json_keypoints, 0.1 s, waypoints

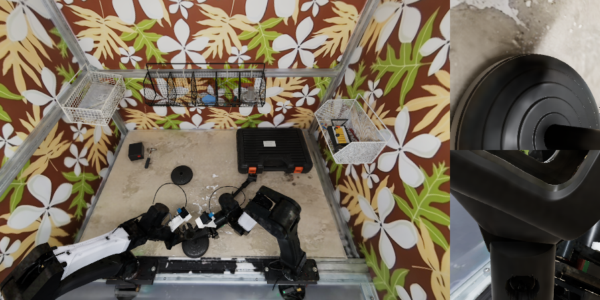R 94 66 109, -51 86 -9, 86 51 2, 16. L 108 101 35, 0 -71 -70, -70 -50 50, 0. Camera -101 -70 889, 62 2 -79, 1 -100 -2
{"right": {"points": [155.7, -36.4, 118.9, 79.2, 57.1, 108.2, 109.8, 75.5, 109.0]}, "left": {"points": [107.4, 186.5, 119.1, 100.9, 96.3, 39.6, 115.0, 106.4, 29.6]}}

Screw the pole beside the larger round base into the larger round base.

{"right": {"points": [138.6, -48.3, 100.4, 83.6, 57.3, 82.6, 102.0, 64.6, 80.2]}, "left": {"points": [97.8, 197.7, 105.6, 86.2, 113.7, 20.2, 99.6, 124.5, 10.0]}}
